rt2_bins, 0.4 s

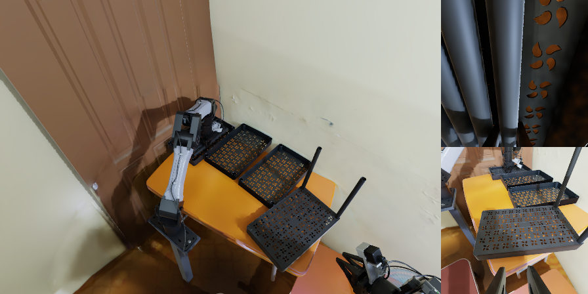R 205 -217 178, 32 88 -35, 94 -35 0, 25. L 419 510 17, -8 -1 -100, -4 -100 1, 16. Camera -221 -104 908, 54 44 -72, 63 -78 0

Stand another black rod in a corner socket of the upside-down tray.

0 128 128 128 128 128 128 183 136 108 180 130 71 120 255
